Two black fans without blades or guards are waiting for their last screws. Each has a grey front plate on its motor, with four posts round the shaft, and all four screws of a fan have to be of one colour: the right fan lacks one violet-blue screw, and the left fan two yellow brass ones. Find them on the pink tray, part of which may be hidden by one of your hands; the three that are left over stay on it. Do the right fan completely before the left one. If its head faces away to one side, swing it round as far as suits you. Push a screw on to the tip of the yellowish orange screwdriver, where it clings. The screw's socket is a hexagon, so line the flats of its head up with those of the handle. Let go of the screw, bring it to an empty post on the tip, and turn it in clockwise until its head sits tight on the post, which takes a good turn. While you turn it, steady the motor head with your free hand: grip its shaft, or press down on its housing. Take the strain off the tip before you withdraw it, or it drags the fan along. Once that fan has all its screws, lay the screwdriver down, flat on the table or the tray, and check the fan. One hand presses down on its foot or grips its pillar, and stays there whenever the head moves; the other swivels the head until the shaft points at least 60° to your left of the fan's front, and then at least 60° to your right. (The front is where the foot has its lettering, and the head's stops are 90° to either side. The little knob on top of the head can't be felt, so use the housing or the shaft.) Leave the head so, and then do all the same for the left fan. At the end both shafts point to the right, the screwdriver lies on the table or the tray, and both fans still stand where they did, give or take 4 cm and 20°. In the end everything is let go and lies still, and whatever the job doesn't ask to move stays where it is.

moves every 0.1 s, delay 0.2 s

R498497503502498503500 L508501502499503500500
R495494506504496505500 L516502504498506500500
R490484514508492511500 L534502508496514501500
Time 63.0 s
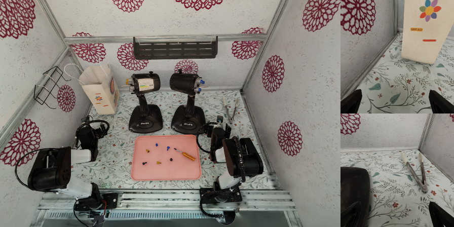C553 R567701385526526593597494475094 L383700384466534588593501536094

R488474521512489517500 L551500511496520502500
R484457529518485524491 L569495515496527503500
R481444534522482528491 L580489517497531503500
R479435532523478530489 L586482519500532502500
R478430528523475531494 L587480518501532502500
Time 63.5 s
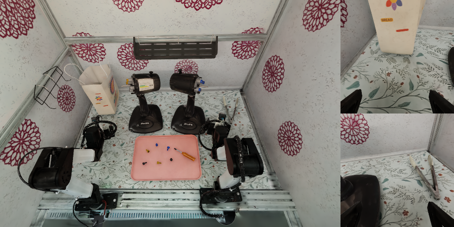C553 R564694391511519597598515486086 L402703386487540591599504512094

R478428520522471530491 L587482515502531501495
R477425514520468529493 L587486513502530501495
R478425505518464527489 L588489510504530500500
R478425499515461524493 L589487508507529499500
R480429489511459520489 L589483507511528498500
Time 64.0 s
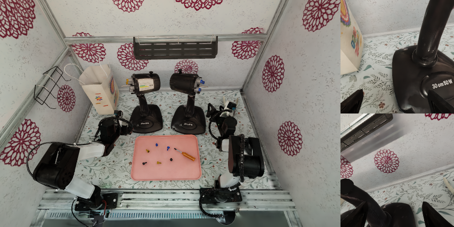C553 R560673400483496599587546516073 L434697392520539590597506476090

R481434481507457515492 L591476508516527496500
R487445476501459511489 L590470510520525492500
R491453474496462507493 L589467512522523490500
R486470483493470505493 L587465517522520486495
R479482492491477503500 L586463520522517483495
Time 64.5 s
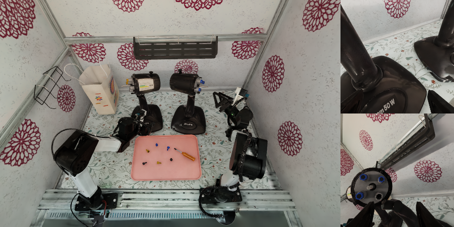C553 R558648397446476581558559556056 L468698393550531581583507445090

R476493503493486502500 L584464522521515479500
R476497512495493502500 L583468522520514477500
R477499517496497501500 L578475521516512476500
R480500520 L573481519513511477500
R484498520 L559483517508508482500
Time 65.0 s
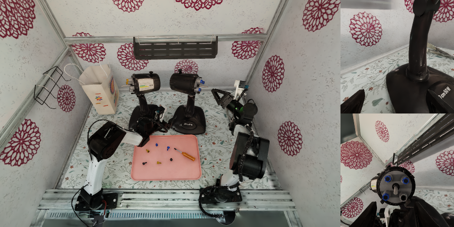C553 R550641394429479567542564565051 L502694403569504573572506431086

R486498520500504500500 L547484517505506486500
R490498517501504500500 L538482519503504491500
R494498515501504500500 L535484523502503494500
R498497512501503500500 L529489519500502497500
R499496509501503500500 L525494514500502499500
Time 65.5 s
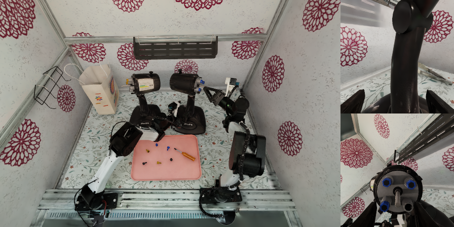C553 R542642399427480565540565565051 L523690412573484567568500426086

R500495508502503500500 L517501506
R500495507 L512504502
R501495506 L507505499
R501495506 L506503499
R501496506 L506501498
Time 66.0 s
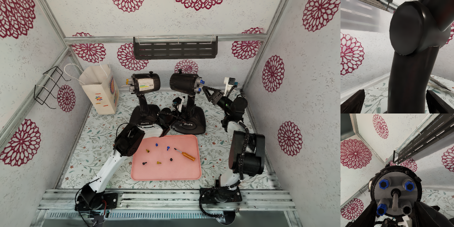C553 R541642400428480566541565564051 L529687417573482566567500426086

R501496505 L506500498
R501498504 L505500498
R501499502 L504499499
L502499499
hold
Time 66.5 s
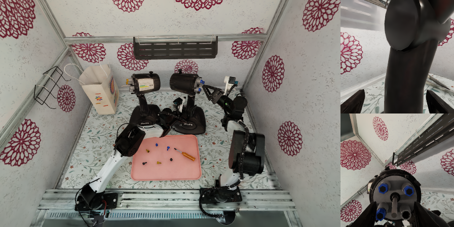C553 R542641401429479567542564564051 L530687417574482565566500425086

hold
hold
R502499499499499500471 L502499498500500500481
R504498498498500501471 L504498495500500500481
R504498498498500500486 L505498495500501500490
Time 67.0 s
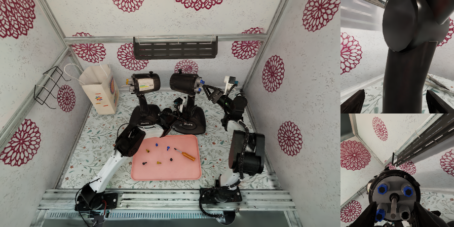C553 R542641401429479568542564564044 L531687417574482565566500425081

R502498497 L504497495
R501497497 L501498498
R501496496 L499497500
R501494495501499500478 L499497500500499500460
R501494495501499500478 L499497500500499500460
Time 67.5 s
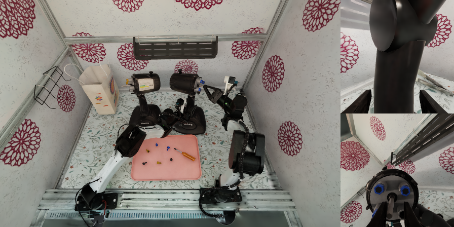C553 R542642402430480568542566562023 L532687415574482564565500424067

R502498497500500500492 L499497500500499500460
R502498497500500500494 L498497501500499500460
R502498497500500500494 L499498500500499500460
R502498497500500500494 L499497500
R501498498502504500494 L499498500
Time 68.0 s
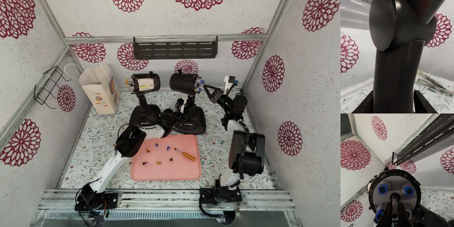C553 R542641402429480567541566563008 L532687415574482564565500424051

R501498498504509499494 L499498500
R501498494509519494494 L499498500
R501498492513529490494 L498498501
R500498489517536484494 L498498501
R500498488519541479494 L498498501
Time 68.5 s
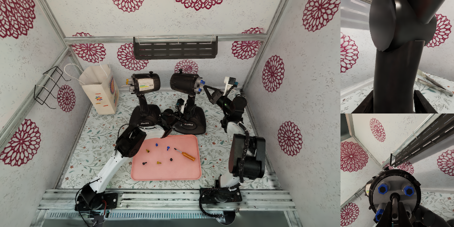C553 R542641400434480573548564561008 L533687414575482564565500424051

R497497488518543474494 L498498501
R496497488517543471494 L498498501
R495497489514543469494 L498498501
R494496490512542467494
R493496491508542467494
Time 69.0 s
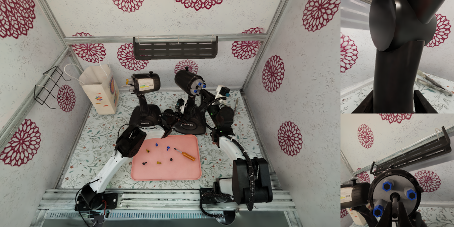C553 R536640393469476592586534537008 L533687414575482564565500424051

R492496492505542467494
R491497494502542467494
R488496496499541467494 L500498501
R486496499495540467494 L499498501
R484497501492540468494 L499498501
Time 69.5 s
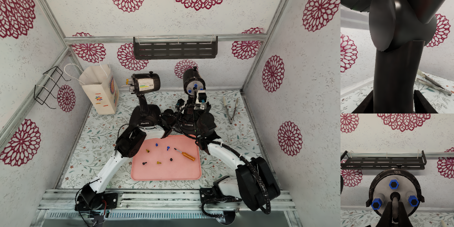C553 R529640390499477597600497500008 L533687414575482564565500424051

R483497504490536470494 L499498501
R482498506489532473494
R484498505491522479494
R486498504493515484494
R489498502497507490494
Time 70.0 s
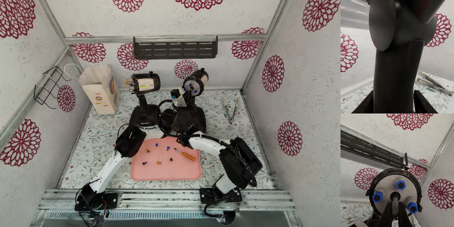C553 R520639392535482592580455460008 L533687414575483564565500424051

R491498501499503495494
R492497500
R493497500 L501498500
R493497500
R493498500
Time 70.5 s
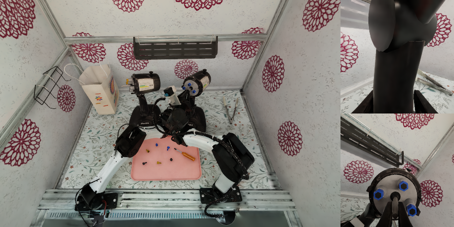C553 R519640392539483590573446458008 L533687414575483564565500424051

R494498500
R495498500
R496498500
R496498500
R496498500
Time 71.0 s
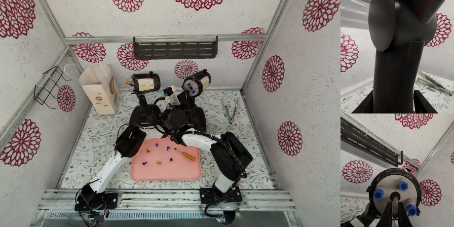C553 R519640392541482589572447456008 L533687414574483564565500424051

R496498500
R496498500
R496498500
R496498500
R497498500
R497498500
R497498500
R497498500
R497498500501498500540
R497498500501498500540
R500500500500500499527
R508508502497504498500
R510510502496505498500
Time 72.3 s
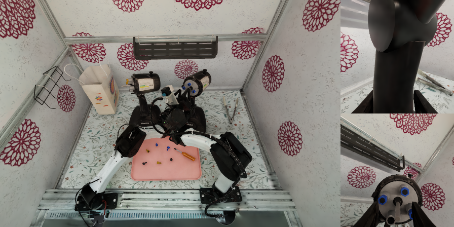C553 R515637392536479591576449458046 L533687414575483565565500424051

R508510501496504498500
R508510501496504499500 L499498499501500499534
R507510501497504499500 L499498499501501499534
R506509501497503499500 L499499499501501499529
R504507500498502499500 L500507499
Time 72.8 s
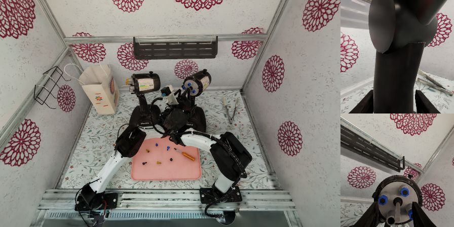C553 R516637392537479591575449458046 L533686415574482565566500425069

R502506500 L500512499498500503500
R500503500 L501513499498501503500
L500513499498500503500
L493511495499500502500
L485508492500500501500
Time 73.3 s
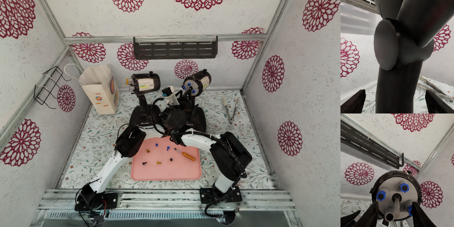C553 R517639392539481590573447457046 L533683415573479564566499425084

L472509481
L462496473502499499500
L452479468499492498494
L450468466497485497494
R499500496501500501500 L449466464496482498487
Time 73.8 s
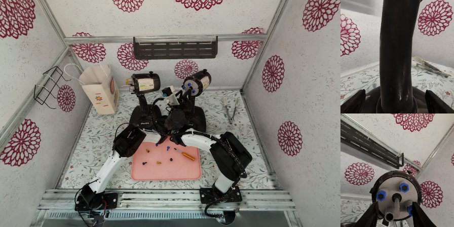C553 R517639392539481590573447457046 L524700407575492566566498425083

R498500492 L450473463495482499490
R493503484 L455482461496485500487
R489504477500500500500 L458487463496486501491
R479506479499495495500 L459488467498486500488
R475507484497492490500 L459485469499486499492
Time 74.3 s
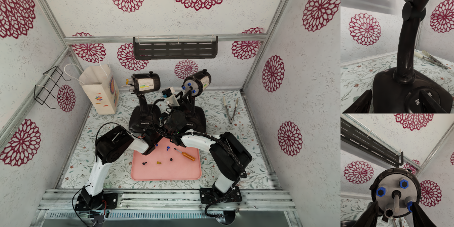C553 R516641389539481590573446457046 L503695390561503580580495440062

R477512499494489485500 L460485470501484497489
R476516511491485482500 L459487470501483496493
R474523516487482481500 L461492471501483494491
R474528516484480482500 L462496472501483493495
R477537513480478484500 L466498475501485492500
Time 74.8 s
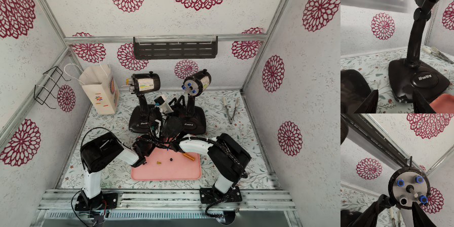C553 R508646388527484595567432470046 L490694377549506587587495451047

R478543509476476486500 L470499477500487492500
R483557501469476489500 L478497484500490493500
R487569493463476490500 L485495489501493494500
R495576480458478494500 L491494495501496496500
R501579469454481496500 L493496497501497498500
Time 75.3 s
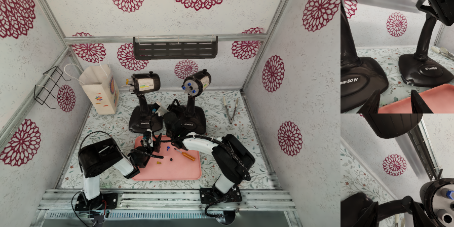C553 R501664393502510599552415508046 L480697368537505593593491464043

R509575454451486500500 L495497498
R515572444449490502500 L496497498
R520561433449495504500 L497498497
R523553425448499505500 L497498497
R524540418449503506500 L498498497
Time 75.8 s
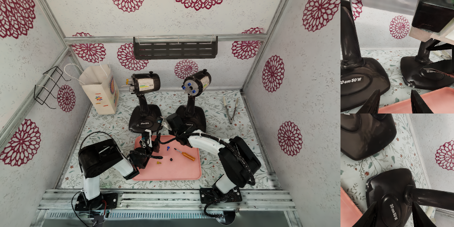C553 R506697380486569571539438568046 L478696367535503594593489466043

R525531415450506506500 L499498498
R522518422456508506500
R519508429461510505500
R513501448472508504500
R508497464481507503500
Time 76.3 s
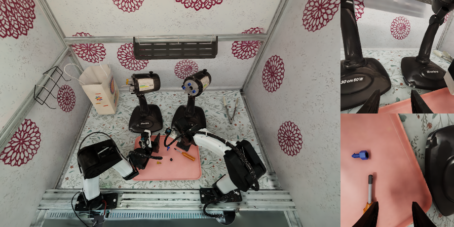C553 R515710356486595529546480587046 L478695367534503594594489467043

R503494479490505503500
R500492487494503503500
R500492492497502503500
R500492494498501502500
R500492495
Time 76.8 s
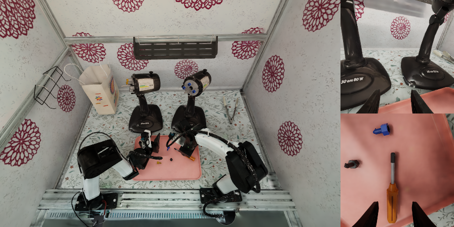C553 R517711347486598512552497586046 L478695367534503594594489467043

R499493495
R499494496
R499495498
R499497500
R498497501
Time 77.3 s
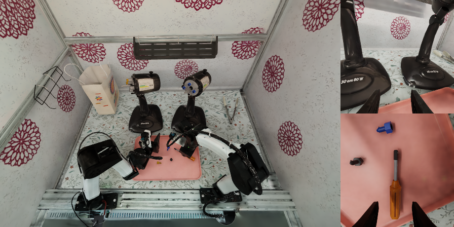C553 R518710345485598510553499585046 L478695367534503594594489467043

R498498502
R499499502
hold
hold
hold
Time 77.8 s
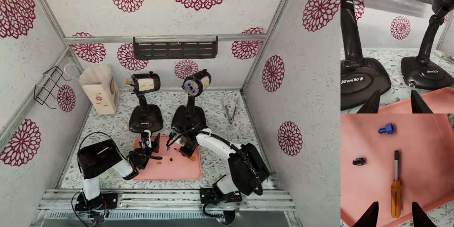C553 R517709345484598510553500585046 L478695367534503594594489467043

R497506503501500501500
R495512504502499501500
R496522504
R498534501501501500500
R502536497498501498496
R502531496
R501521498499500499492
R501517497499500499494
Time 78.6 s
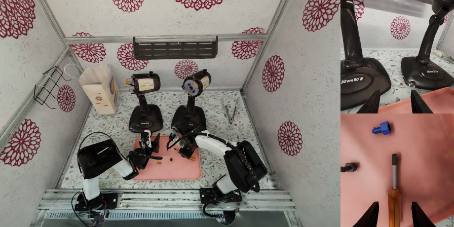C553 R517716346483598512553499585044 L478695367534503594594489467043

R502515496
R503514495498500498500
R504513494498500498500
R504513493497500497500
R504512493497500497500
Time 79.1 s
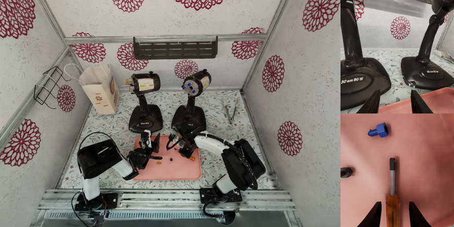C553 R516718347482598513554499584038 L478695367534503594594489467043

R504512493497500497500
R504510494498500498500
R502506496
R501502499
hold
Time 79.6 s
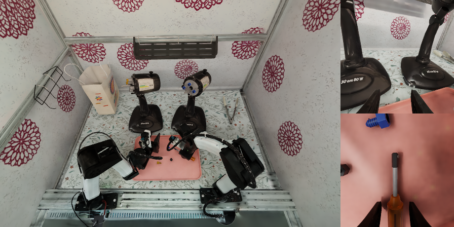C553 R517720346484598510554500584038 L478695367534503594594489467043

hold
hold
hold
R501500500500500499463
R501500500500500499463
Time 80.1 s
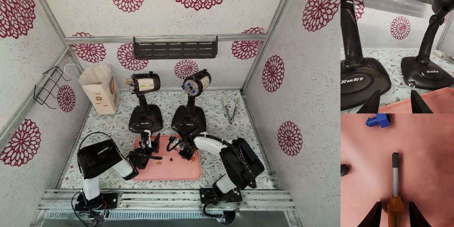C553 R517721346484598511554500584038 L478695367534503594594489467043

R500500500500500500481
R500500500500500500481
R500500500500500500481
R502493498499500499490 L502501499
R504487496498500498490 L505502498
R497472506498507501490 L510502496
R488458517500515504490 L514502495
R475455533502527509490 L513501497
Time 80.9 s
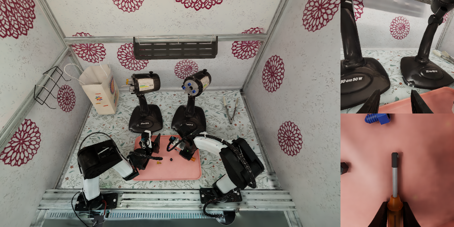C553 R518720344486599508555501584020 L479695365534503594593489466043

R468462539500537512490 L510502500
R468473540496543513490 L505506503
R467479540494546514490 L503507504
R465477541494548516490 L503506503
R463475542495548518490 L504507503
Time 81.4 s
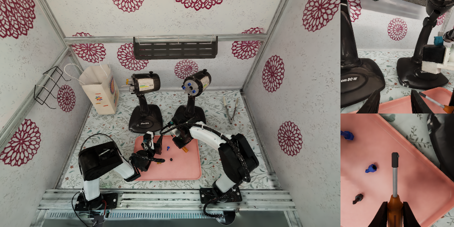C553 R509708358481597516580506560020 L481694364535502594593488466043

R463475543494548520490 L504507503
R463476543494548521490 L504507502
R464477541494546521490 L502506501
R466477540494543520490 L501503500
R472479532496534517490
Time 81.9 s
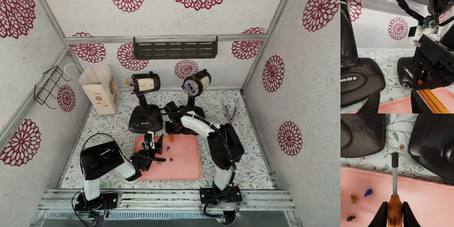C553 R497703373475594522597524505021 L482695365534502594594489467043

R478482524498525514490
R486485514499515510490 L502501506499501500500
R489487510501508508490 L504502512
R490487509502504506490 L507502522
R490487509503502505490 L508503530
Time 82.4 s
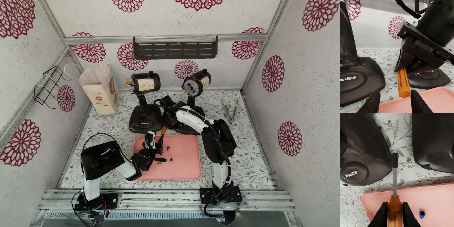C553 R490700381472593525588535469021 L483695365534503594594489467043

R491487509504501505490 L506502529
R491487509504500504490 L505501523
R492489508504499504490 L503501512
R494492506503499503490 L501501506
R497496503 L499502504
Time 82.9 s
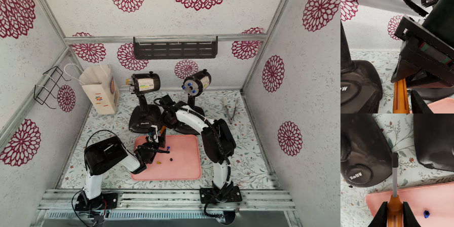C553 R489698383470591527586539466021 L486695375534503594594488467043

R499498501 L498501503
L498500504
L498500504
L498499503
L499499502
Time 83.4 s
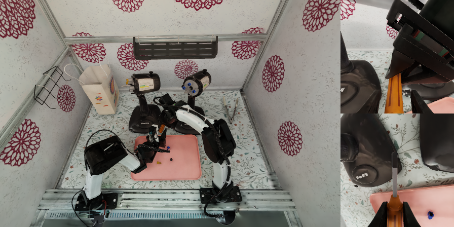C553 R488697384468591528585540467021 L486696375535504594593488466043

hold
hold
hold
L501500502501499501494
L502500504501499502494
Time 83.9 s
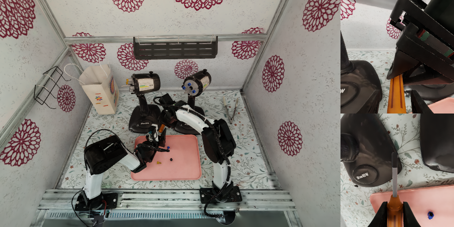C553 R488697384468590528585540467021 L486696375535504594593488466043

L502500505501499503492
L501500506501499504495
L500500504500499503500
L500501502
L500502500
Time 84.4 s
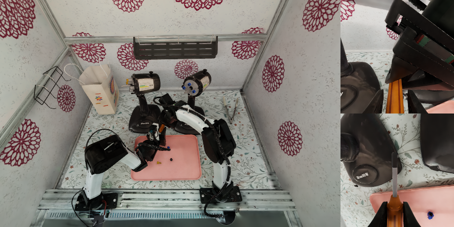C553 R488697384468590528586540467021 L487695377534504594594490466034

hold
hold
hold
hold
hold
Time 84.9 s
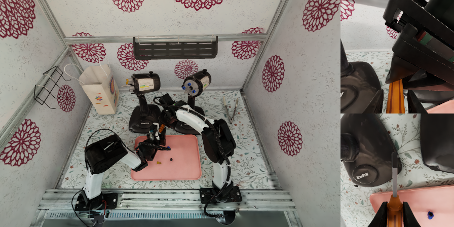C553 R488697384468590528586540468021 L487696377534505594594491466034

L500499500501499500467
L500499500500499500467
L500499500500500500482
L500499500500500500482
L500499500500500500482
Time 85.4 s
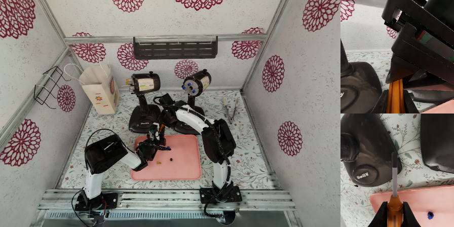C553 R488697384468590528586540468021 L487696377534505594594491467020

R500500500500500500521
R500500500500500500521
R500500500500500500518
hold
L500497500
L500497500
R503498499 L499498498500502500490
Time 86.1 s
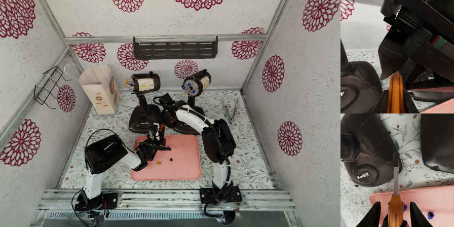C553 R488697384468590528586540468040 L487696377534506594594492467020

R506496498499501499500 L498499496499503501490
R508491496 L493499492498506503490
R509485492 L489499487496508505490
R509480489499499498500 L481499483495510506490
R510475486499498498500 L479499481494512507490
R506480485499496496500 L473503475493515508490
R502489483498494493500 L469506471491517509490
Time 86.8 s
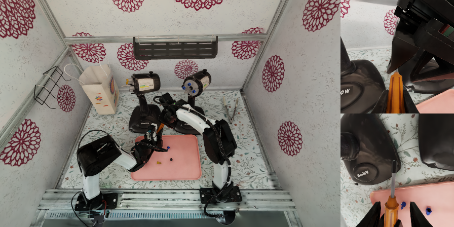C553 R489694382469591528586539468040 L483696374539510591592495461020

R499501483497492491500 L461505467491518507490
R497510483496491490500 L457504465491519506490
R494523480494489487500 L452499465493519502490
R493533478492486483500 L451496464495520500490
R488545471490481478500 L455490463499520498490
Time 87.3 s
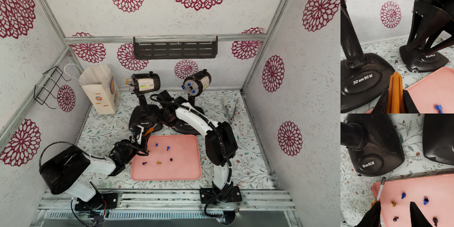C553 R487688379470592526590537475040 L465693365551520583585497448020

R486549465490476475500 L460488461502520497490
R488548463490475475500 L472488458504522497490
R492544464491476476500 L480491455505524498490
R499534472493481481500 L492494451506528499490
R503527479495486484500 L500495449507530500490
